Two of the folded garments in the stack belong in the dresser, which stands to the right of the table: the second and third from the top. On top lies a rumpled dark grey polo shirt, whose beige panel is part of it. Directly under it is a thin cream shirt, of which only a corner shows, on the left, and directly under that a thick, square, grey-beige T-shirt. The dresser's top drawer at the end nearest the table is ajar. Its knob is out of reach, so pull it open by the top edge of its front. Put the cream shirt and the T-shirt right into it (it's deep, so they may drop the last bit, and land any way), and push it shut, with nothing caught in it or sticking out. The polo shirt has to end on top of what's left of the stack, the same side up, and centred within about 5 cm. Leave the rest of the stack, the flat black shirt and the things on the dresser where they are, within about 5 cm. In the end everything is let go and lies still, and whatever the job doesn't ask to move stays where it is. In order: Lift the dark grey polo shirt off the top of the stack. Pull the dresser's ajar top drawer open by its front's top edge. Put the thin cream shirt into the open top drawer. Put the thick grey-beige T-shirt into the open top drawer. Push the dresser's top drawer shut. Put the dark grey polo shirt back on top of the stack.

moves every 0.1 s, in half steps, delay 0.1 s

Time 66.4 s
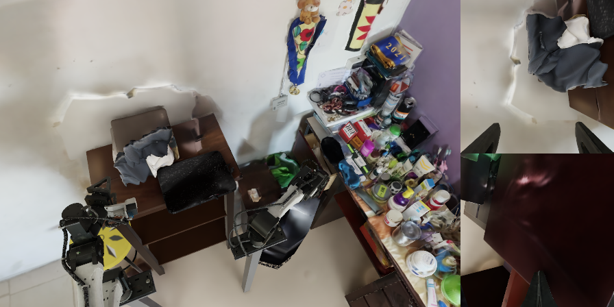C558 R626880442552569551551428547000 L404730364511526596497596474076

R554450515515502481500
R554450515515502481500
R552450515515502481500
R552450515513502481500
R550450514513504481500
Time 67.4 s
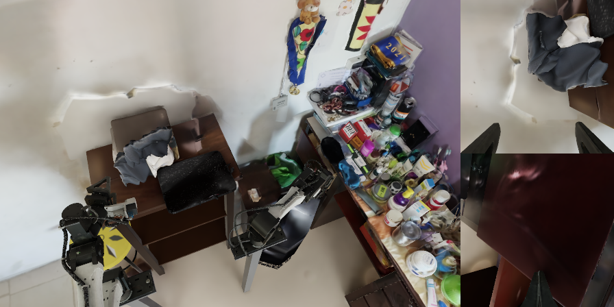C558 R633876442557563553546422543000 L404730364510526596497596474076

R502488511
R496496507
R494500507
R492500506
R492500506
R493500504
R495500505
R495500505
R495500505
R495500505
R495500505
R495500505
R495500503
R501498502
R508496502
R511494505
R515490508
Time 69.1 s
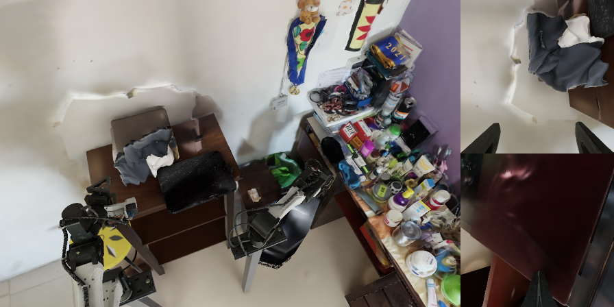C558 R634875443558561554545421542000 L404730364510526596497597474076

R519488507
R519488505
R522488503
R524488502
R527488500
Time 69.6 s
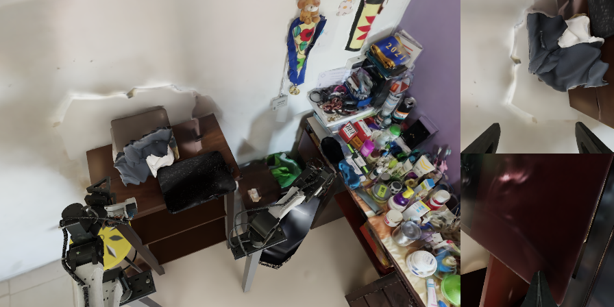C558 R635873445557562554545421542000 L404730364510526596497597474076

R529490499
R530492495
R527496492
R524504487
R521514482
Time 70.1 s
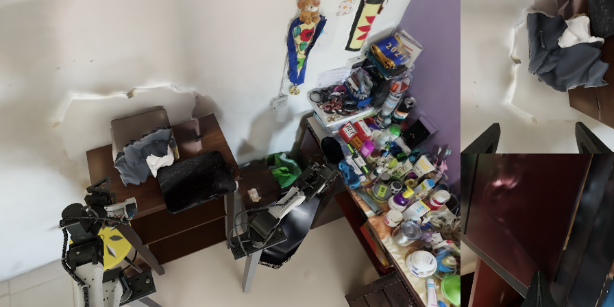C558 R639869448557560555544420541000 L404730364510526596497597474076

R519520482
R525518481
R529514480499506498500
R500500500500500500500
R500500500500500500500
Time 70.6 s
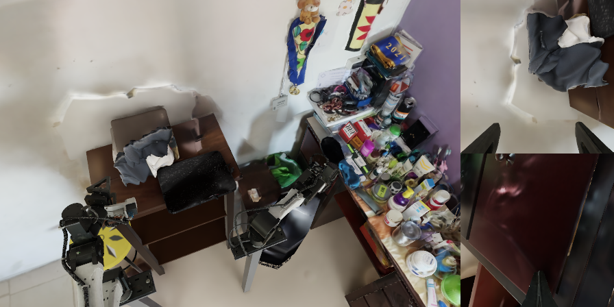C558 R638871450553563557545422543000 L404730364510526596497597474076

hold
hold
hold
R483494494
R465490491
R428458484498498501540
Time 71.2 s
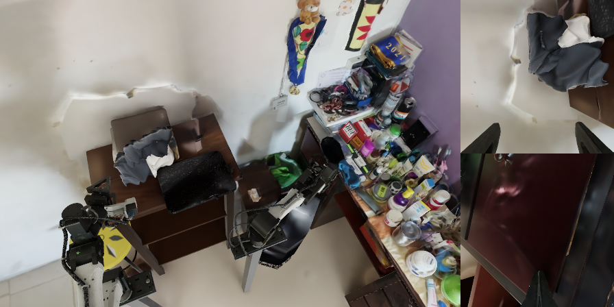C558 R637870448555562557545421542000 L404730364510526596497597474076

R400428482500496500540
R374398486502492499540
R371376497506488493531
R376370494510488494522
R378374487509490498508
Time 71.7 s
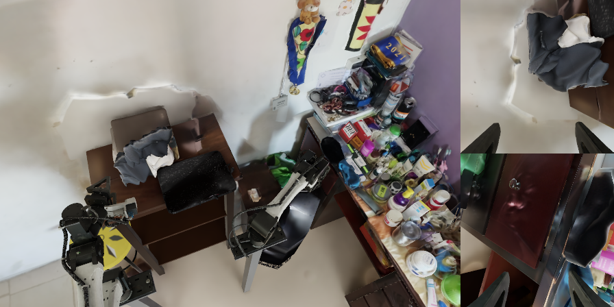C558 R616848445552560560540420545069 L404730364510526596497597474076

R380380479509488504500
R378384478510486511500
R379382483514484518500
R378384487517480523500
R373386489520476529500
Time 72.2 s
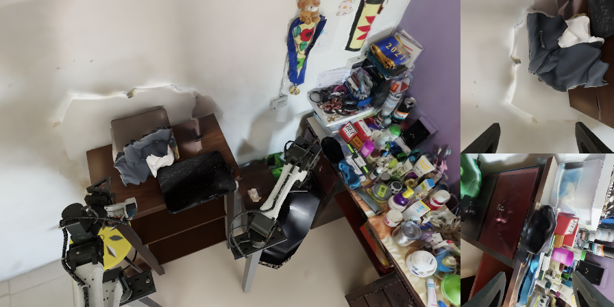C558 R596816444547552571536415539070 L404730364510526596497597474076

R368390490519472533500
R365394489518470535500
R361400487515468539500
R358416482510466542500
R357430477503466546500
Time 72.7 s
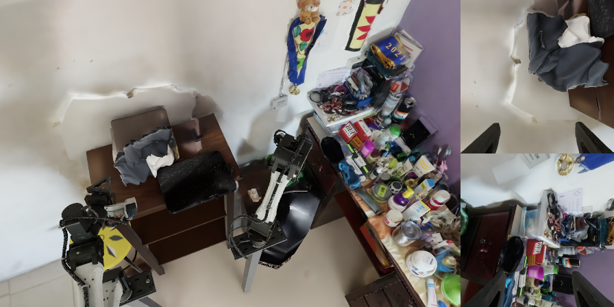C558 R577781446531535589538410523070 L404730364510526596497597474076

R356450473496462550500
R355466471489460555500
R354488466481454561500
R353506462476450564500
R351526459468444570500
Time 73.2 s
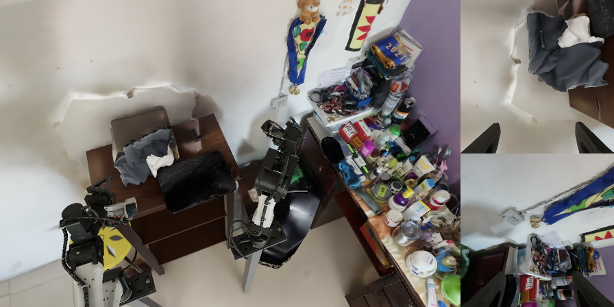C558 R555755446503524597550415520070 L404730364510526596497597474076

R351532459464440571500
R349536459461436575500
R349526461461432577500
R347516460461432577500
R347510459461430575500
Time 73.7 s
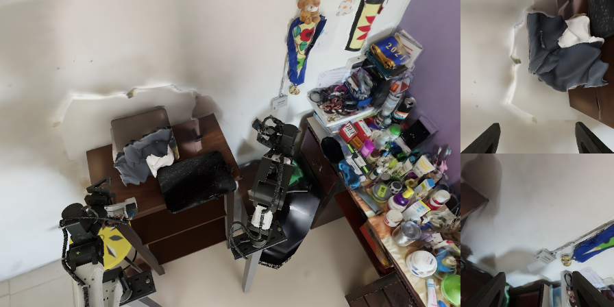C558 R533750443461524589564438545070 L404730364510526596497597474076

R346516456458430572500
R348522455452432569500
R352532458448432561500
R355538460447434555500
R357540461445434548500
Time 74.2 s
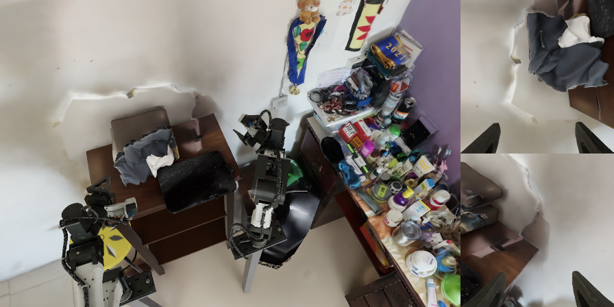C558 R506746439423514562556468576070 L404730364510526596497597474076

R358544459444434542500
R360548459442434535500
R360552459439436530500
R362558458438436526500
R364560458437436522500
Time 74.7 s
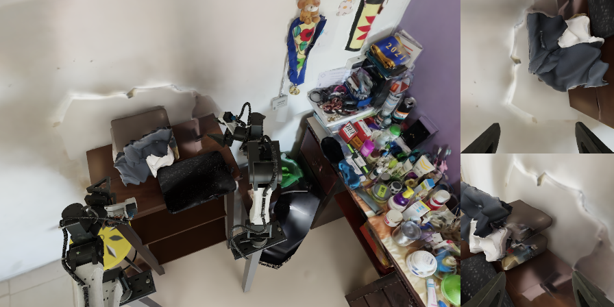C558 R477749435403506525525496597070 L404730364510526596497597474076

R380560460440442518500
R394554464443446513500
R424550467453458509500
R445544472458466504500
R470544478465478500500
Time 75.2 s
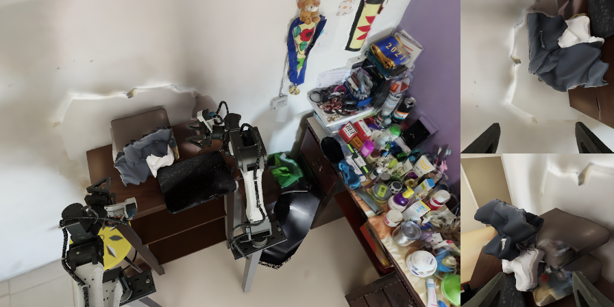C558 R457752431400496495494515599070 L404730364510526596497597474076

R485544484470486497500
R493548488470492495500
R494554492471494493500
R493560494471494491500
R493562494471494491500
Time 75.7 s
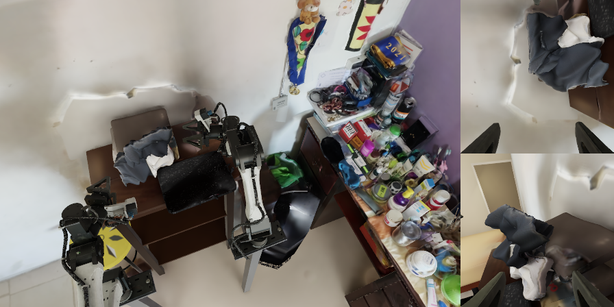C558 R456750430401494490489516598070 L404730364510526596497597474076

R493556496473496491500
R495542497477496492500
R497524497483498496500
R500514498490500498500
R500510498494500499500
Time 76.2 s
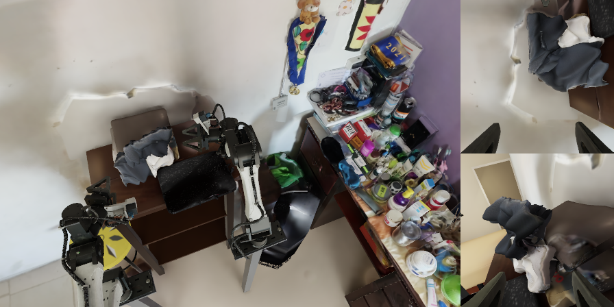C558 R455757429401496488488527595070 L404730364510526596497597474076

R500506498
hold
hold
hold
hold
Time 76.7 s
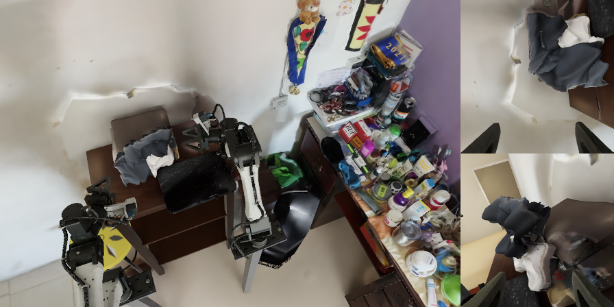C558 R455757429401497488488529595070 L404730364510526596497597474076

hold
hold
hold
R491482504502498500524
R481466510504494499524
R472450514506492499512
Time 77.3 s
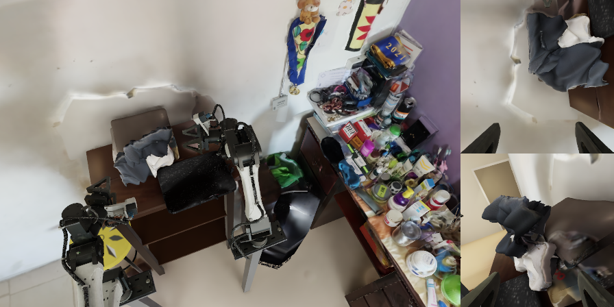C558 R455758429401497488487531594093 L404730364510526596497597474076

R468432521510492500500
R468432515512492503500
R468436506512492503500
R464444497513492505500
R462452495511490505500
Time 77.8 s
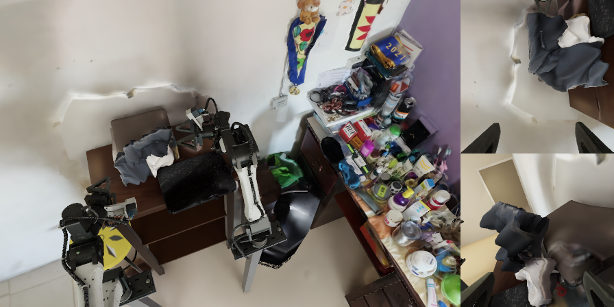C558 R448754430402497482482532593093 L404730364510526596497597474076

R460456494511492505500
R460464496509492504500
R473474500505496503500
R477480503505496503500
R478486505503496503500
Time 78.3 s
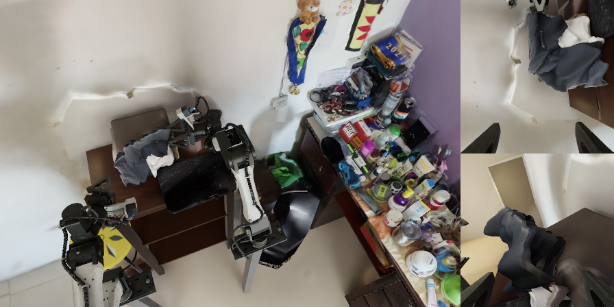C558 R441750427403497476476528593093 L404730364510526596497597474076

R476484506
R481482503505498503500
R483480504505498503500
R484480508
R482482508505498503500
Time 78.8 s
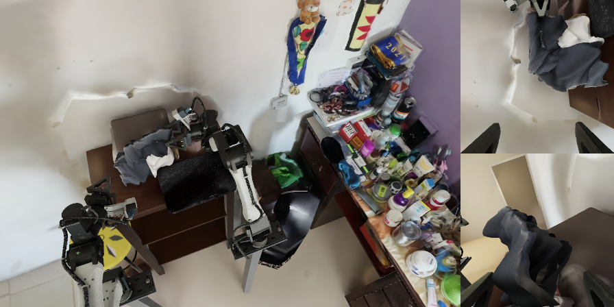C558 R438750426404497473473528592093 L404730364510526596497597474076

R480482507
R480484507
R486484507
R491484510
R495484513
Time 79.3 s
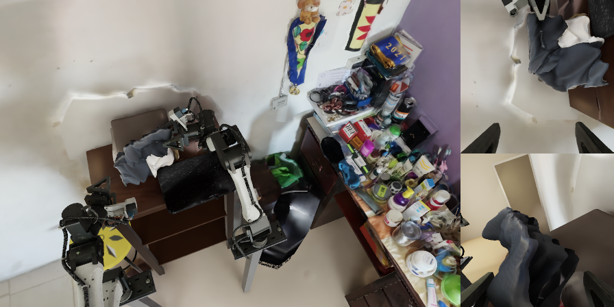C558 R435750425405497470471528591093 L404730364510526596497597474076

R496484516
R496484516
R497486514
R500492510
R500496508
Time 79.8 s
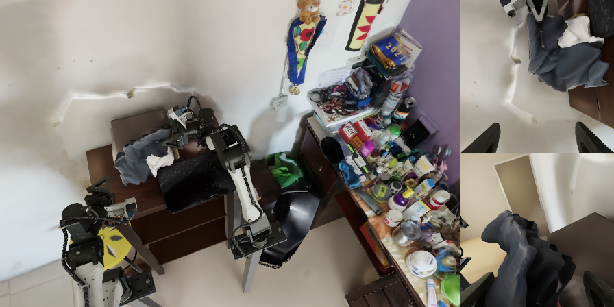C558 R435749426404496471471526592093 L404730364510526596497597474076

R501498506
R501498504
hold
hold
hold
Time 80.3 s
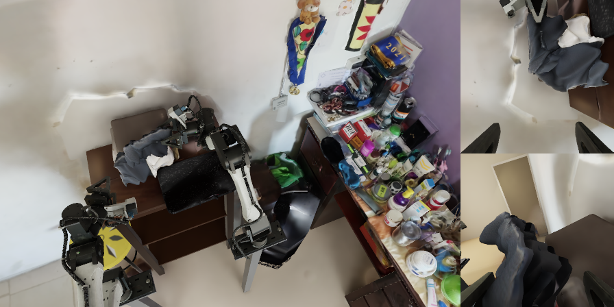C558 R434748427404496472472526592093 L404730364510526596497597474076

R497504497502496500486
R494508492502492500486
R494510492504490501493
R497506489504492501460
R498500485504492501460
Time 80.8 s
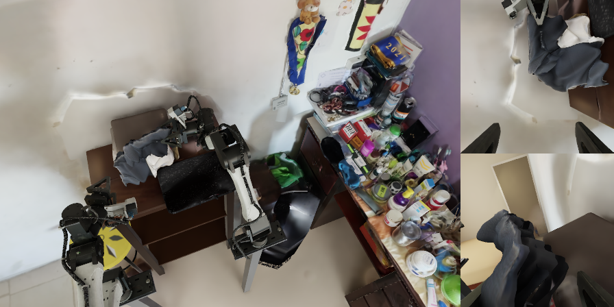C558 R434750428404496472472527592060 L404730364510526596497597474076

R500498484504492501460
R500498484504492501460
R500498484504492501460
R500498484504492501460
R500498484504492501490
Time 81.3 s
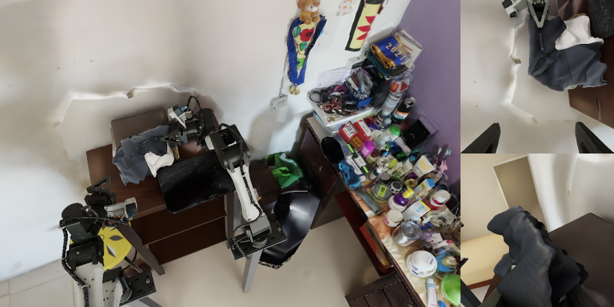C558 R434750428404495471471526592050 L404730364510526596497597474076

R499498487502494500490
R498498489
R498500493
R499500496
hold
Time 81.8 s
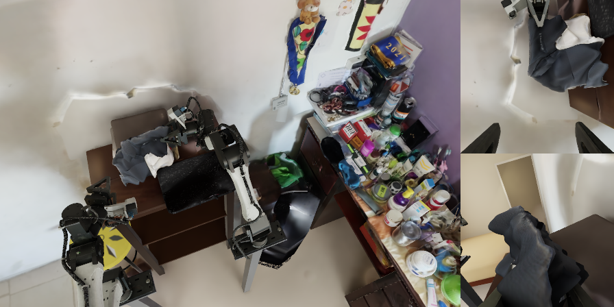C558 R434749427405495469469524592050 L404730364510526596497597474076

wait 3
R498490501
R499478504494500499490
R499466504492502498490
R499454506490502498490
R500444508491502496490
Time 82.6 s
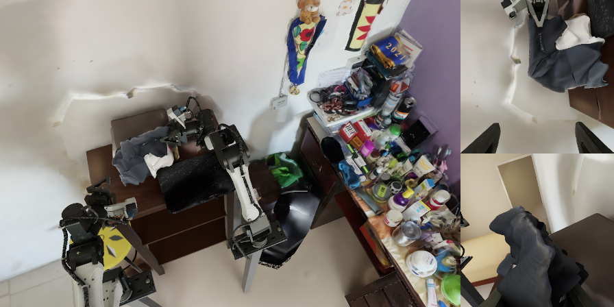C558 R434749427405495469469528591049 L404730364510526596497597474076

R500432508492502498490
R502420507494504499490
R503410505
R505418505
R506426508503506503490
